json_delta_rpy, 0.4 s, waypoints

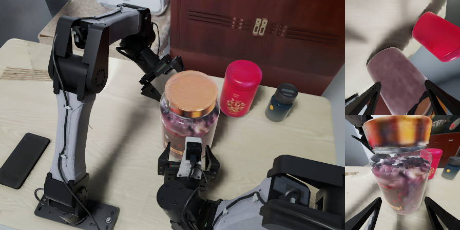R 189 11 115, 98 18 -12, 18 -98 -6, 90. L 359 88 119, -28 -77 -57, 45 -63 63, 92. Camera -125 -28 700, 56 14 -82, 25 -97 0

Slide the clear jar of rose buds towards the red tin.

{"right": {"position": {"x": 0.6, "y": -2.8, "z": -6.2}, "rotation": {"roll": -2.9, "pitch": -0.1, "yaw": -0.9}}}
